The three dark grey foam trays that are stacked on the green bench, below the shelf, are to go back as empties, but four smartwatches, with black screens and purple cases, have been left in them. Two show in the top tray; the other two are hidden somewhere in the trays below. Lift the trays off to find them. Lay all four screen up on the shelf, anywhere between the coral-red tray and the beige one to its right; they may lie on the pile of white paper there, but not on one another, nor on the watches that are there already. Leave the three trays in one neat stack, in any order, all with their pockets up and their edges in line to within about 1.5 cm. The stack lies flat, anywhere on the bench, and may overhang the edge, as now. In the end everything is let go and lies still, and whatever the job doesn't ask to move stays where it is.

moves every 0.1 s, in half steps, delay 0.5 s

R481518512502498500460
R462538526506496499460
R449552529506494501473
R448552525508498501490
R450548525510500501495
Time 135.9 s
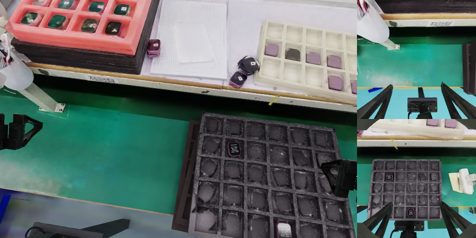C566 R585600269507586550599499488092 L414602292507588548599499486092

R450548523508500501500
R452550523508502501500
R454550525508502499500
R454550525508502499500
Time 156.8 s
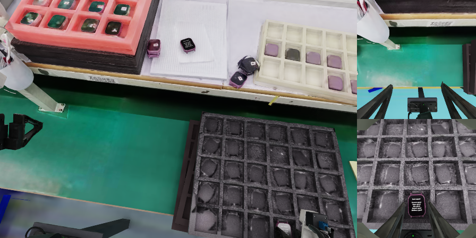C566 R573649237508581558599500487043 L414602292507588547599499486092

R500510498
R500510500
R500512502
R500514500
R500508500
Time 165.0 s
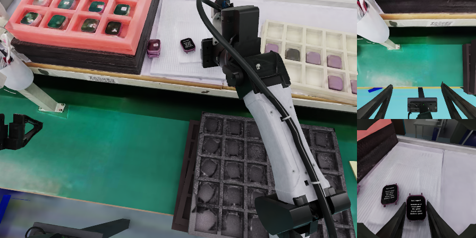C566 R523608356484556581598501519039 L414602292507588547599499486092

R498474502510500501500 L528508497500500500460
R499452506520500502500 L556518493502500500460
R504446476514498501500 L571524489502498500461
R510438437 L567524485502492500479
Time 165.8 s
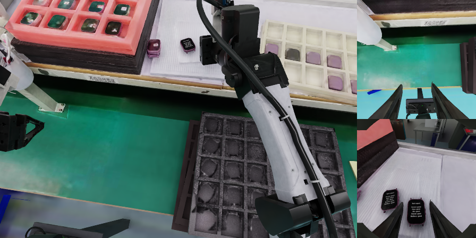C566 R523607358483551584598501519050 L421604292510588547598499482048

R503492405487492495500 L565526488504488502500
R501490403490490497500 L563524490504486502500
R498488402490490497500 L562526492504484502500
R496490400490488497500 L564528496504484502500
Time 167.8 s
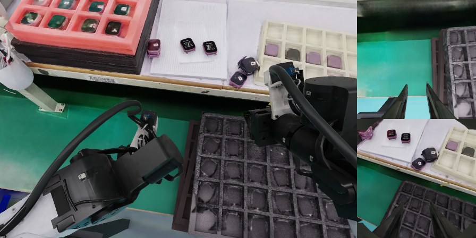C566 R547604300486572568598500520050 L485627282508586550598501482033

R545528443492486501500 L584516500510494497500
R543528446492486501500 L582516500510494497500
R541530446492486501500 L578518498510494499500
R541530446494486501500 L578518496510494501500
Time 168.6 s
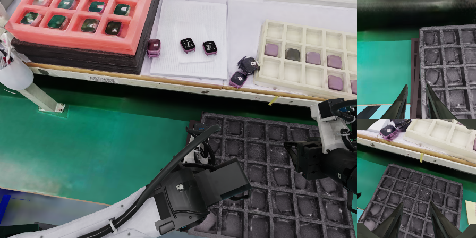C566 R573612284491579561599499516050 L515635279509584553599500484033

R517520464498486502500 L550512501510496499500
R502514476500486502500 L532514499508496501500
R488510485500486504500 L520516500506496501500
R479506490501486506500 L514516503506496501500
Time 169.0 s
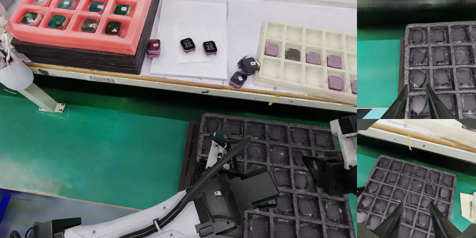C566 R581615278491581559599499516050 L526639278508584553599501485033

R479506490501488506500 L514518503506498501500
R481506492501490506500 L514520503506498501500
R481506492501492506500 L516518502508498499500
R485504493500494504500 L516518502508498499500
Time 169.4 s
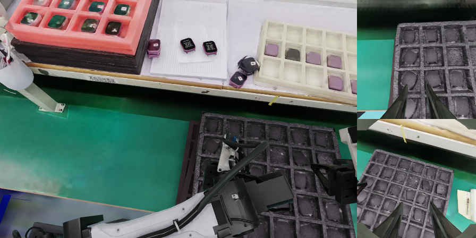C566 R586617274492582557599498517050 L532641278508584554599500485033

R489502495 L512522501506498501500
R494500497 L510526501506498503500
R496502498 L508524501506498503500
L504518502506498503500
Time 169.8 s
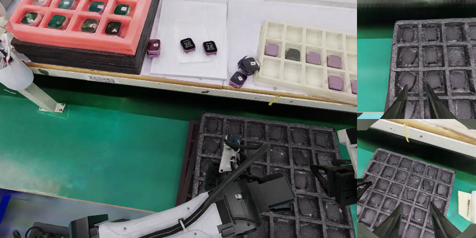C566 R585617274490582557598499519050 L533643278508584554599500485033

L502514502505498506500
L500514502505498506500
L500514502504498504500
L500508502506498503500
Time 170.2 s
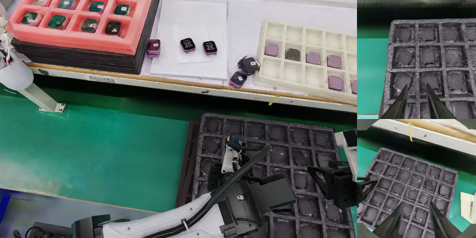C566 R584617273487581557598500521050 L535645278509583555599499485033

L500506500504498504500
L500506500
L500504502
L500496502
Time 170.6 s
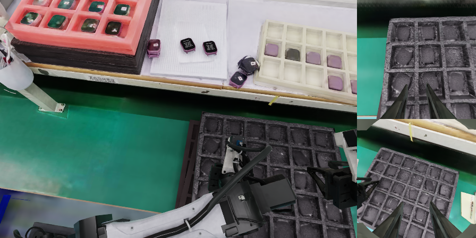C566 R584618273487581557598500522050 L535646278509583555599499485033

L502490502
L500492502
hold
hold
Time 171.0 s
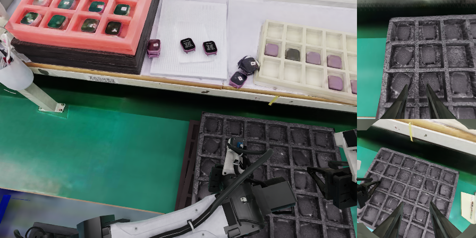C566 R584618273487581557598500522050 L535648278507582557599502486033

hold
L498510498
L498518496
L495520494
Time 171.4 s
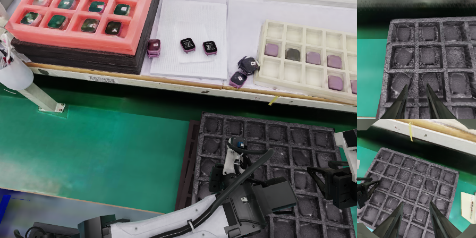C566 R584618273487581557598500522050 L536647278507582557599501486033

L493520495
L495516494
L498514496
L496512496
L498510496
L495506494
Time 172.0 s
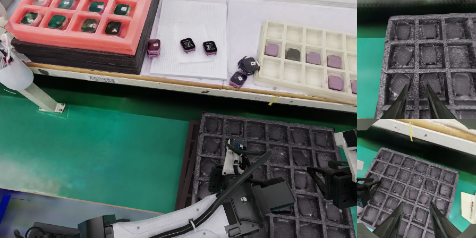C566 R584618273487581557598500522050 L535649278506582557599502486033

L498498496
L496496496
L497496494
L495496494
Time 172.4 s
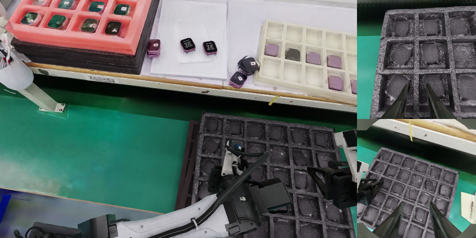C566 R584618273487581557598500521050 L535653278506582557599502487033

L498496496
L498496496
L498496496
L498496496
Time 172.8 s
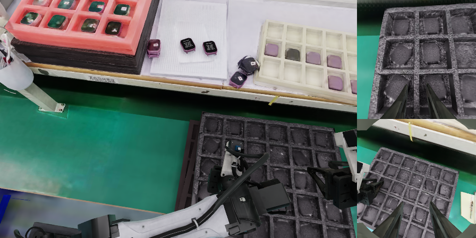C566 R584618273487581557598500521050 L535654278505582557599503487033

L498496496
L500496496
L500496496
L500496498
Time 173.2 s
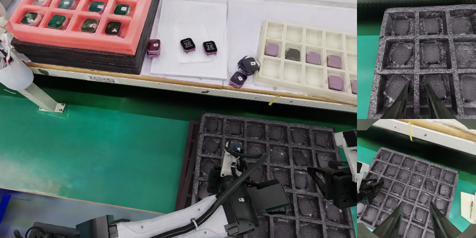C566 R584618273487581557598500521050 L535654278506581558599502487033

L500496498
L500496498
hold
hold
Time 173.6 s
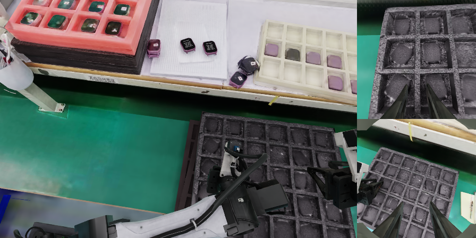C566 R584618273487581557598500521050 L535654278506582557599502487033

hold
hold
L500498502502502500468
L500498502502502500468
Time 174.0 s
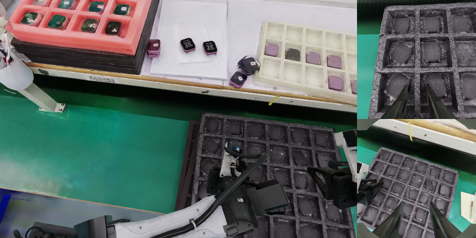C566 R584618273487581557598500521050 L535654277507582557599501486033

L502498502502500500489
L502498504502500500492
L502498504502500500492
L502498504502500500492
L502484502
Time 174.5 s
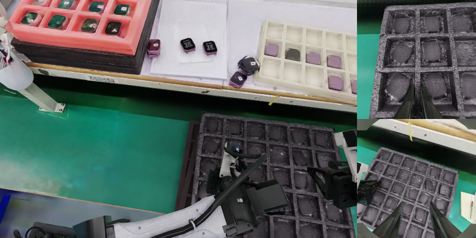C566 R584618273487581557598500521050 L535654277507582556599501486011

L502470502502500498492
L482452506
L461442510
L435448514
L425462517
L418482524
L412496527
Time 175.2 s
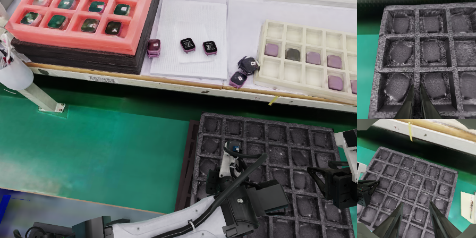C566 R584618273487581557598500521050 L534652277506582556599502486010

L414500523
L416498520
L419496518
L417496518
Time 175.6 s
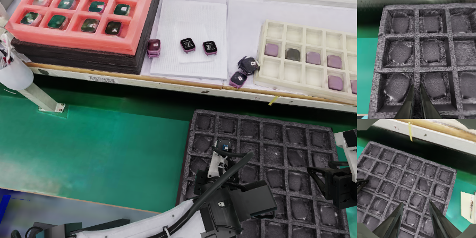C566 R584618273487581557598500521050 L525646276509582557599501484010

L419498518
L419500518
L421502518
L421504516
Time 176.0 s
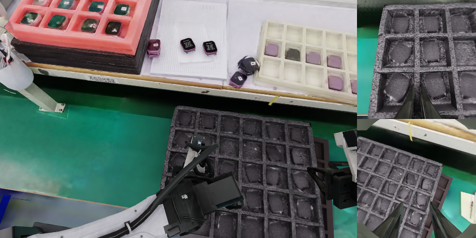C566 R584618273487581557598500521050 L510646279507581558599501485010

L421504516
L421504514
L421504514
L423506514
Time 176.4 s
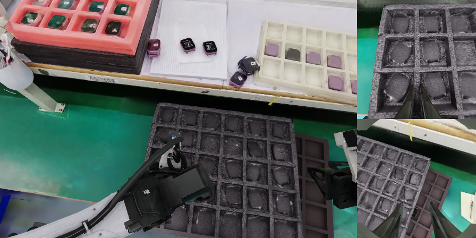C566 R584618273487581557598500521050 L494645282507581558599501486010

L425506513
L425508513
L427508511496504498492
L427508511496506498492
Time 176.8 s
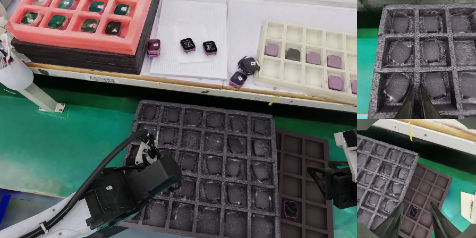C566 R584618273487581557598500521050 L480644284507581558599501487010

L429508511496506498492
L429510511496508498492
L431510511496508498492
L431510511496508498492
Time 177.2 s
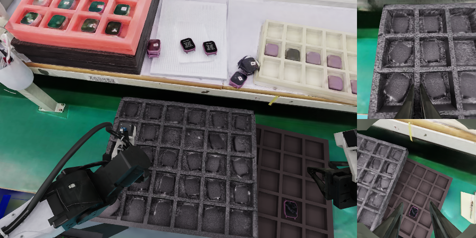C566 R584618273487581557598500521050 L467644286507581559599501488010

L433510511496510496492
L435510510496510496492
L436510508496512496492
L439510510495514494492
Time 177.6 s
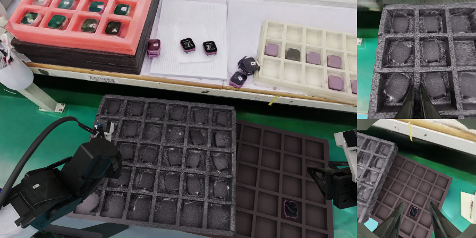C566 R584618273487581557598500521050 L452644288505581559599501489010

L441510510495514494492
L443510510495516494492
L443510512497516492492
L443508512497516492492
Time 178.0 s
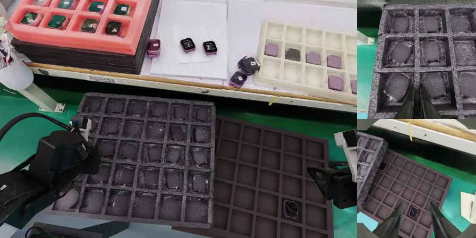C566 R584618273487581557598500521050 L437644290503581559600502491010

L445510511499516492492
L445512515499516492492
L463536516499516490492
L479556516501516490492
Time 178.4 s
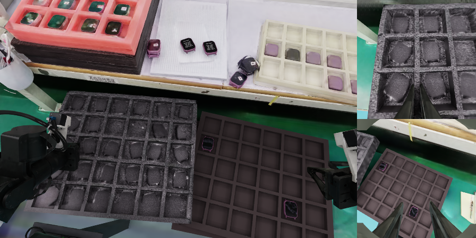C566 R584618273487581557598500521050 L421645292502582558600503492010

L501576508499516490492
L512584497495512488492
L516568496495510488492
L514556497495506488492
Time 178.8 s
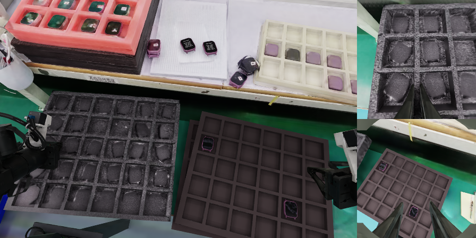C566 R584618273487581557598500521050 L408646294502582558600503492010

L512548499497504488492
L510546499497504488492
L512542497497504488492
L512538497497502488492
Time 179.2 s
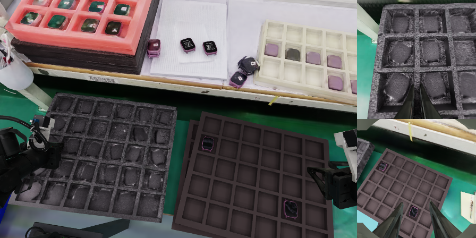C566 R584618273487581557598500521050 L407655295504581558599504487010

L512534497495502488492
L512528497495502488492
L510528497497502488492
L510530497497502488492
